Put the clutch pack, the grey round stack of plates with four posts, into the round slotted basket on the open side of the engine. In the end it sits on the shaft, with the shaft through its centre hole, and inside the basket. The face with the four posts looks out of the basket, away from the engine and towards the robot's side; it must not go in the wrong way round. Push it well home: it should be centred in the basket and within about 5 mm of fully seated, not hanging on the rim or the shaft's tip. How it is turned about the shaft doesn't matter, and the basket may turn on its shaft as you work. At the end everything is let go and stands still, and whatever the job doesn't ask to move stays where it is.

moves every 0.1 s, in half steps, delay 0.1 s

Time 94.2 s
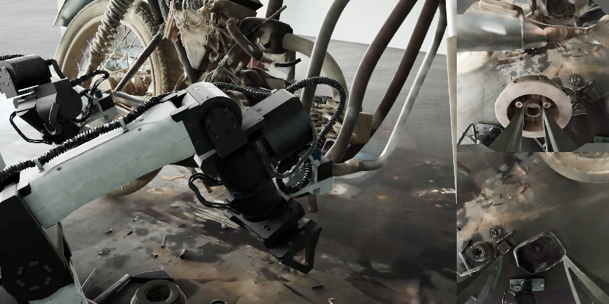C523 R520598402540588524551500414094 L438599493555573541564494424028

L580384544547480479490
L589390543547482479490
L594394542548484482490
L598408534548486485490
L606416528545486485490
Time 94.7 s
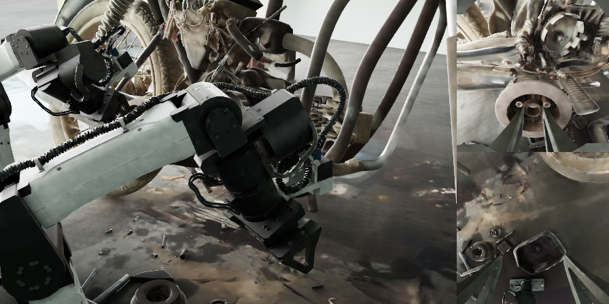C523 R520598402540588524551500414094 L455579495561558554569494428028

L606440518541486484490
L605456512537486486490
L584470510531488486490
L584478510528488487490
L584486513526488487490
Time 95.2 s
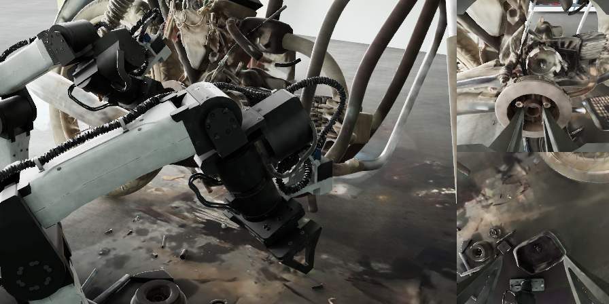C523 R520598402540588524551500414094 L473573493563547562570500429028

L570484515523486487490
L565494524520488488490
L558500530516488490490
L548500536516488490490
L547510535515490494490
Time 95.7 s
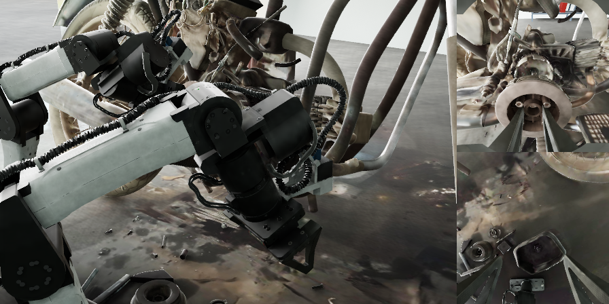C523 R520598402540588524551500414094 L483573495564542565572499430028

L546520526514492498490
L542520521512492497490
L538516520511492496490
L535520517510494497490
L533522519510494500490
